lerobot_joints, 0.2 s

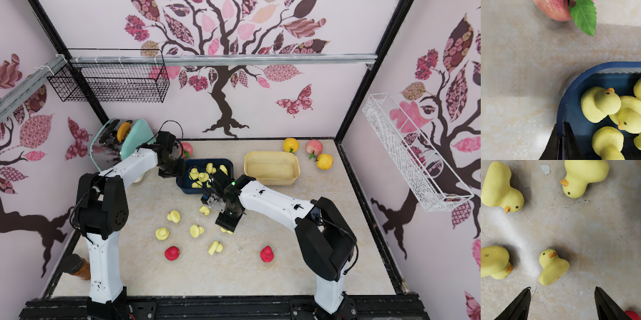R joints 45 109 82 -53 -3 -21, 274 -18 72, 9 16 -98, 91 -41 2, 67. L joints -11 127 102 -44 3 -12, 501 205 51, 34 -10 -93, 2 -99 12, 6. Camera -64 -53 796, 65 -1 -76, -2 -100 0
{"right_j1.pos": 44.7, "right_j2.pos": 108.6, "right_j3.pos": 82.2, "right_j4.pos": -53.3, "right_j5.pos": -3.3, "right_j6.pos": -20.8, "right_grip.pos": 71, "left_j1.pos": -10.6, "left_j2.pos": 127.1, "left_j3.pos": 102.0, "left_j4.pos": -44.3, "left_j5.pos": 2.8, "left_j6.pos": -12.3, "left_grip.pos": 6}

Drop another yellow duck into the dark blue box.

{"right_j1.pos": 45.1, "right_j2.pos": 106.0, "right_j3.pos": 80.3, "right_j4.pos": -53.7, "right_j5.pos": -4.7, "right_j6.pos": -22.2, "right_grip.pos": 72, "left_j1.pos": -10.6, "left_j2.pos": 127.1, "left_j3.pos": 102.0, "left_j4.pos": -44.3, "left_j5.pos": 2.8, "left_j6.pos": -12.3, "left_grip.pos": 0}
